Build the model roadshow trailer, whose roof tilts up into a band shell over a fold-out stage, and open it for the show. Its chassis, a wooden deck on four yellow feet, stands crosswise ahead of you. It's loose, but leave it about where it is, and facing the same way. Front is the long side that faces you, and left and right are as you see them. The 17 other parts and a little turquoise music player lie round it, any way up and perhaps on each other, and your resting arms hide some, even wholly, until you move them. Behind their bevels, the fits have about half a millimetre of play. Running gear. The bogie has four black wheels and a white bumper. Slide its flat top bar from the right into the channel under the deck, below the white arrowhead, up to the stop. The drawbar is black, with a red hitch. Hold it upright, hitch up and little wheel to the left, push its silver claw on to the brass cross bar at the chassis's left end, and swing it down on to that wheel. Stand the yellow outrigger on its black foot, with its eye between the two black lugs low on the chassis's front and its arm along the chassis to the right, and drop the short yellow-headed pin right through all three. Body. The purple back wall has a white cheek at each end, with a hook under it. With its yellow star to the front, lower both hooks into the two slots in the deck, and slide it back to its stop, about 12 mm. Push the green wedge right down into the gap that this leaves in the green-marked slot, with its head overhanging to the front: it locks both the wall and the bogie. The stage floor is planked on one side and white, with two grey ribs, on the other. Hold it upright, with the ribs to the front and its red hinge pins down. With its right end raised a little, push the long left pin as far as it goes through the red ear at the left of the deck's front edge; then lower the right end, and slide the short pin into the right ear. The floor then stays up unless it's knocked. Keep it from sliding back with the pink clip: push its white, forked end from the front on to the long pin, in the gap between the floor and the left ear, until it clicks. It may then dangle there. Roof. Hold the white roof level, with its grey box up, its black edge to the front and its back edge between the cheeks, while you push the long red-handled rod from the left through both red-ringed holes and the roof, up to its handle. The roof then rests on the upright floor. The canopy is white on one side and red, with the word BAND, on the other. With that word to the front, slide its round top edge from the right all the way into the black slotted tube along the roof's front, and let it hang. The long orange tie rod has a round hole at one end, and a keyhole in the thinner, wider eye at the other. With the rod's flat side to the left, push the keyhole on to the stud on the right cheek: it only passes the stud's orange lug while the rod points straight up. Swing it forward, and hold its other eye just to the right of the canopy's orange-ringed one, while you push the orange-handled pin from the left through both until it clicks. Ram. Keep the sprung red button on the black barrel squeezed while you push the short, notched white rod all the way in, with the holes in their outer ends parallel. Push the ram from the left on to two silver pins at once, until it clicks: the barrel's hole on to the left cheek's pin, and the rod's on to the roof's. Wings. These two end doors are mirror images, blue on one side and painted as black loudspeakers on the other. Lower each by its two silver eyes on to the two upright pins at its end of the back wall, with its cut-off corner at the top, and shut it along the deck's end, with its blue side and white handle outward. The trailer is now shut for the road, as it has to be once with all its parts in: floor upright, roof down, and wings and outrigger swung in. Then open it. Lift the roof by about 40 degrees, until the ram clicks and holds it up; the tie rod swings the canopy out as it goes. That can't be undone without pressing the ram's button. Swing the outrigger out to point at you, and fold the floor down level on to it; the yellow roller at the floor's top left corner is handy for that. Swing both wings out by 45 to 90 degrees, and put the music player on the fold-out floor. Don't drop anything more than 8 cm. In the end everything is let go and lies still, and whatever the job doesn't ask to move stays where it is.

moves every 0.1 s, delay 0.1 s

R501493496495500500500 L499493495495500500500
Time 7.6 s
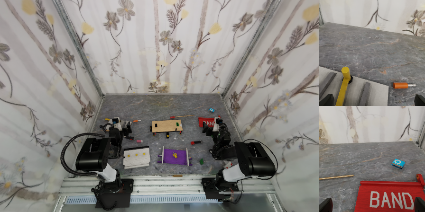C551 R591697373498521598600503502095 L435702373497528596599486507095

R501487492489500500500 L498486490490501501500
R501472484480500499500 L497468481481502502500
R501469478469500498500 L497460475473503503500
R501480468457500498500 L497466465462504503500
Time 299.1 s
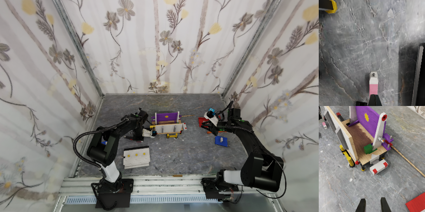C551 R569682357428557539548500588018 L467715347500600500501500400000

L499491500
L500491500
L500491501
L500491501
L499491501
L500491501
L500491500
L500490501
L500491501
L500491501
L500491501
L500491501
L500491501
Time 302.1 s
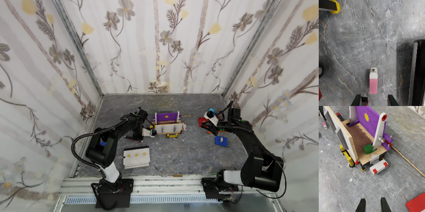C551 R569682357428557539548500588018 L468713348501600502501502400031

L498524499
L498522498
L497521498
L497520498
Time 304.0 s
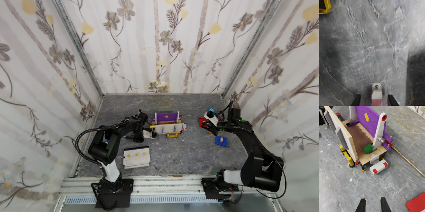C551 R569682357428557539548500588018 L467720348501600502500502400031

L498507497
L498507497
L498507497
L498506497
L498506497
L498507497
L498506497
L498507497
L498507497
L499507497
L499507496
L498506497
L498507497
L499506497
L499506497
L498507496
L498506496
L498507496
L498506497
L498506496
L498506496
L498506497
L499506497
L498506497
L498506497
L498506497
L498506496
L499506497
L499506497
L499506497
L499505497
L499505497
L499505497
L499505497
L499505497
L499504498
L500503499
hold
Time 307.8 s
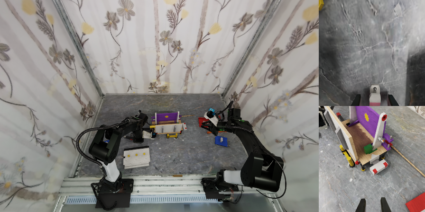C551 R569682357428557539548500588018 L467722348501600501500501400031

hold
hold
L500501499500500500484
L500500500500500500484
L500500500500500500489
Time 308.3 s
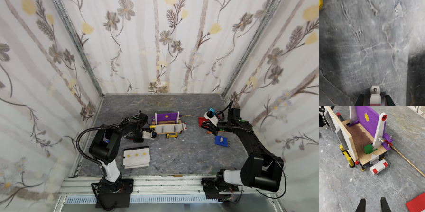C551 R569682357428557539548500588018 L467722347501600501500501400016

hold
hold
hold
hold
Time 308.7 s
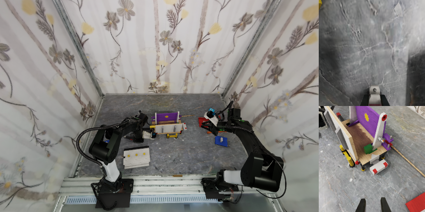C551 R569682357428557539548500588018 L467722347501600501500501400014

hold
L500500500500500500486
L500500500500500500486
L500500500500500500489
L500500500500500500490
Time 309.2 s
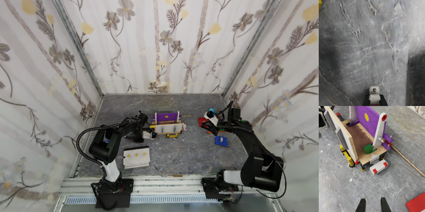C551 R569682357428557539548500588018 L467722347501600501500501400011

L500500500500500500490
L500497500
L500494500
L500484500
L500475500
L501469502
L501466503
L501472501
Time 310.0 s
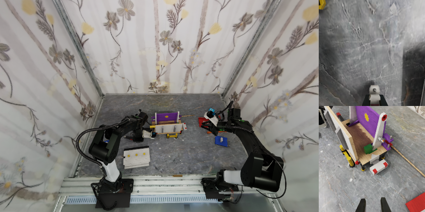C551 R569682357428557539548500588018 L467719347500600499501499400011

L500480499
L500486499
L501488501
L502488502
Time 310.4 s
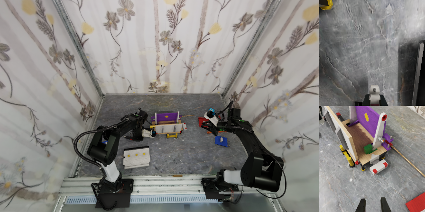C551 R569682357428557539548500588018 L467716347500600498501498400011

L502488503503500499490
L502488503503500499490
L502488503503500499490
L502488503503500499490
L502488503503500499490
L502488503503500499490
L502488503503500499490
L501491503
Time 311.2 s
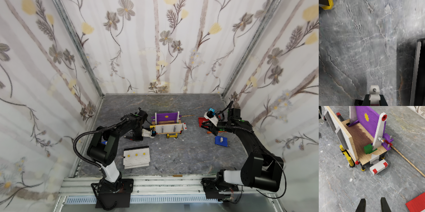C551 R569682357428557539548500588018 L467714347500600500501500400011

L500496501
hold
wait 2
R479493490504500495500 L488493490500499500490
R457486481508501490500 L477486480
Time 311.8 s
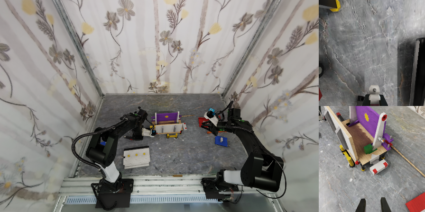C551 R569682357428558539548500588018 L467712347501600501501501400011

R438479473512502485500 L467474472501490496490
R437475476514506484500 L462468469500482493490
R442479485513512484500 L478472477498473487490
R445485490512517483500 L496480485494467483490
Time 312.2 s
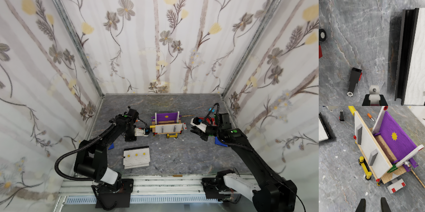C551 R543673342432562540535480591018 L455700342506599509517508402011

R446484494513520483500 L514490491490463479490
R447474499518521484500 L522491496488461477490
R446469503520522485505 L526487502488459476490
R446471502521521485505 L528484506487458475490
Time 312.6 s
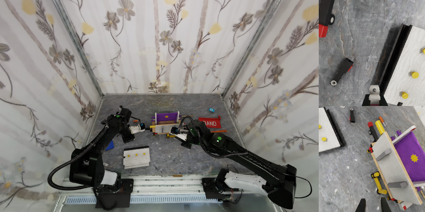C551 R521671333443568546531465589019 L457697339519598506547496412011

R445475502521520484500 L530483507485458474490
R444477501521518484500 L530483507482458474490
R454487512518516487500 L531483507480459474490
R464496520516514490500 L531482507478460474490
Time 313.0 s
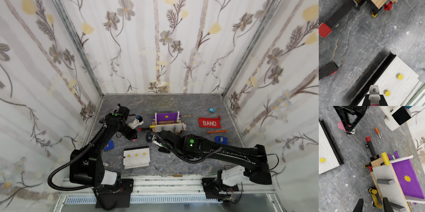C551 R494665327459567563529444578022 L465691340540591505576470443011

R486502525512512493500 L531482508475461474490
R497501524509509497500 L530481509474462474490
R502496517506507500500 L530480510472464474490
R502491514506506501500 L529480510470466474490
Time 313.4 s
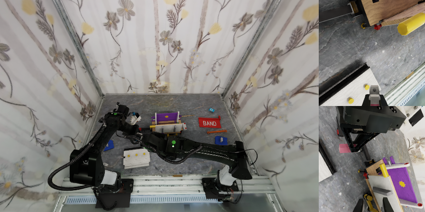C551 R490668332469565569529438572022 L473686341558581504581443483011

R500492510505504501500 L528478510468468474490
R499492508505504502500 L527477510467469474490
R499493508505503502500 L526476509465471474490
R499493508505503502500 L526476509464473474490
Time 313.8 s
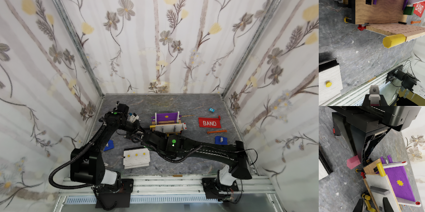C551 R490668332469565570530437572022 L480680342574568502565428526011

R499493508505503502500 L524480508463476475490
R499493508504503501500 L522484507462479476490
R499493508504503501500 L516493505471486482490
R499494507504503501500 L510499503480492488490
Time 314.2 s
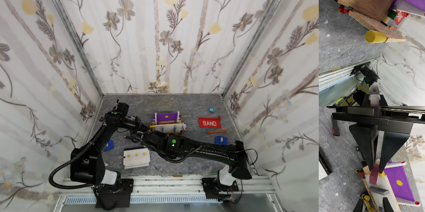C551 R490668333470564570531437571023 L486674344586552502540431560011

R498494506504503501500 L506502503489496492490
R498494506503502501500 L504503503493499495490
R498495505503502501500 L503505502495500496490
R498495505503502502500 L502506502496500497490
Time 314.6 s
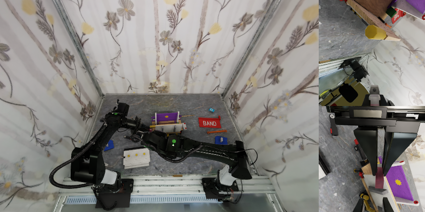C551 R491667333470564571531436571023 L486673344587549501536434566011

R498495505503502502500 L502505502497500497490
R497495505503502501500 L502505502497500497490
R498495505503502501500 L502505502497500497490
R498495505503502501500 L502505502498500497490
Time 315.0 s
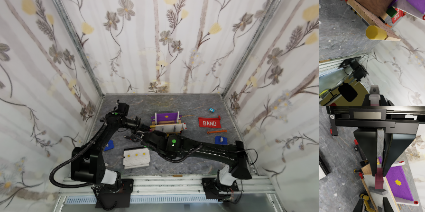C551 R491667333470564571531436571023 L486673344587548501535434567011

R498495505503502501500 L502505502498500497490
R498495505503502501500 L502505502498500497490
R498495505503502501500 L502505501498501497490
R498496504502502501500 L502505501498501497490
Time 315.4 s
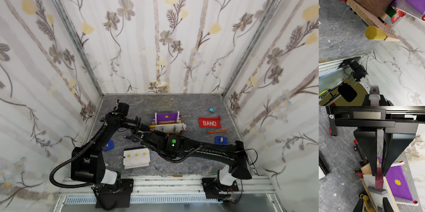C551 R491667333470563571531436570023 L487673344588548501535434567011

R498497503 L502505501497501497490
R498498502 L502505501497500497490
R499499501 L502506501497500497490
L502506501498500497490
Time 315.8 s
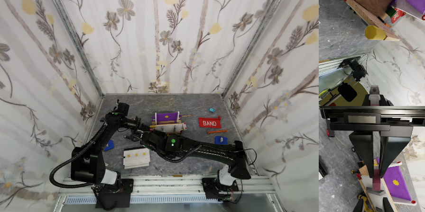C551 R490666334471562573532435569023 L487673344588548501535434567011

L502506501498501498490
L502505501498501498490
L502504501498501498490
L502504501498501497490
R498503505 L502504501498501498490
R496506509 L502504501498501498490
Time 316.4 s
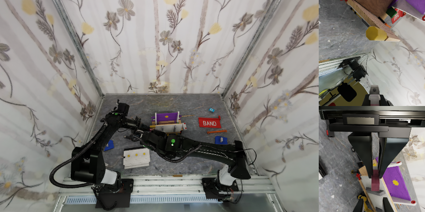C551 R490667334471562573532435569023 L487673344588548501535435567011

R496508511 L502504501498501498490
R496509509 L502504501498501498490
R496509506 L502504501498501498490
R496509505 L501504501
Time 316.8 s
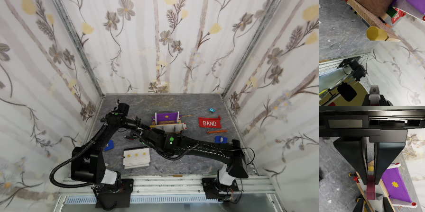C551 R489668338472561574535435567023 L487673344588548501535435568011

R496512505499497499500 L501503501
R497512503499497499500
R497513502498497499500
R497514501498497498500
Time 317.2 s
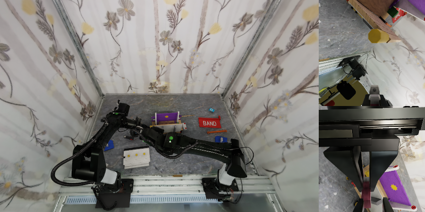C551 R488668340471560575536434566023 L487674344588547500534436569011

R498514500498497498500
R499514500498497497500
R499514499498497497500
R500514498497497497500
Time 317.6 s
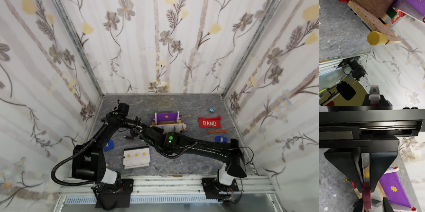C551 R488668341470559575536434566023 L487674345588547501534435568011

R500514498497498498500
R500514498497498498500
R500514498498498497500
R500513499498498497500
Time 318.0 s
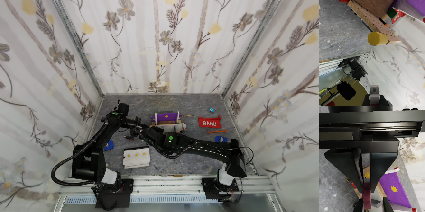C551 R488668341470559575536434566023 L487674345588547500534435568011

R500513499498498497500
R500513498498498497500
R500513499498498497500
R500513499498498497500
R500513499498498498500
R500513498498498498500
R500513498498498498500
R500513498498498497500
R500512498498498497500
R501513499498498497500
R500513499498498497500
R500513498498498497500
R500513498498498497500
R500512498498498497500
R500513499498498497500
R500513499498498497500
R500513498498498497500
R500513498498498497500
R501513498498498497500
R501513498498498497500
R501513499498498497500
R501513499498498497500
R501513498498498497500
R500513498498498497500
R501513498498498497500
R501513499498498497500
R501513499498498497500
R501513498498498497500
R501513498498498497500
R501513498498498497500
R501513498498498497500
R501513498498498497500
R501513498498498498500
R501511498497498498500
R501511498497498497500 L501498499
R501511498497498497500 L501498499
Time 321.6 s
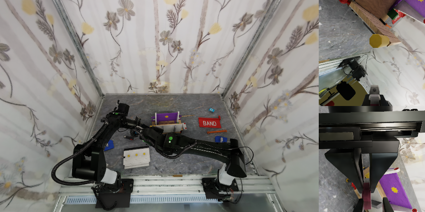C551 R487668341470559575536434566023 L486675345588547500534436569011

R501511498497498497500 L501498499
R501511498497498497500 L501498499
R501511498497498497500 L501498499
R501511498497498497500 L501498499
R502509496497498497519 L501498499
R502508493497498497519 L501498499
R502510494497498498510 L501497499
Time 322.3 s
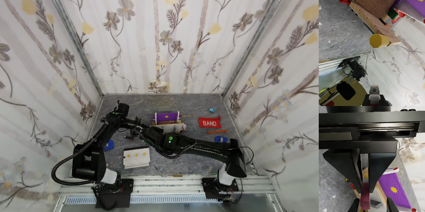C551 R487669341470559575536434566041 L488673344590544498533435569011

R503509496498498498500 L496503504502498503490
R502507498498499498500 L494507507502496505490
R500503499 L493508508502496505490
R499500500 L493509508502496506490
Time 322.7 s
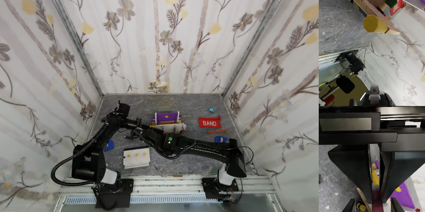C551 R488672340471561574534434567041 L488672343591541497532434568011

R499501501 L493510508502496506490
L493511508502496506490
L493510508502496506490
R498499499 L493511509503497506490
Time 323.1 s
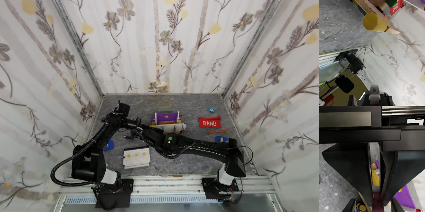C551 R488672341471561574534435567041 L489671342591541497532435569011

R498499498 L493511509503497506490
R499499498 L493511509502496506490
R499499498 L493511509502496507490
R499499498 L493511509502496507490
R499498498 L493511509503496507490
R499498499 L493511509503497507490
R499498499 L493511509503497507490
R499498499 L493511509503496507490
R499498499 L493511509503496507490
R499498499 L493511509503496507490
R499498499 L493511509503497507490
L493512509503497507490
